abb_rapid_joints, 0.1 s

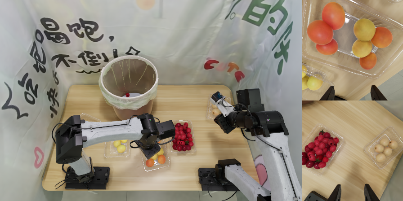R joints 7 51 66 -76 -7 -28, 189 -267 244, 47 18 -86, 56 -82 14, 34. L joints -72 96 74 -70 0 -20, 91 35 109, -2 3 -100, -79 -61 -1, 52. Camera -152 21 898, 54 0 -84, 1 -100 1
T_ROB_R: MoveAbsJ [6.6,50.7,66.2,-76.1,-6.9,-28.1], vmax, fine, tool0;
T_ROB_R: g_MoveTo 33.7;
T_ROB_L: MoveAbsJ [-71.5,96.1,73.8,-69.9,0.3,-19.6], vmax, fine, tool0;
T_ROB_L: g_MoveTo 51.5;

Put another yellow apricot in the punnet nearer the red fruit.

T_ROB_R: g_MoveTo 34.4;
T_ROB_L: MoveAbsJ [-72.5,98.1,76.7,-69.3,0.3,-11.5], vmax, fine, tool0;
T_ROB_L: g_MoveTo 52.0;
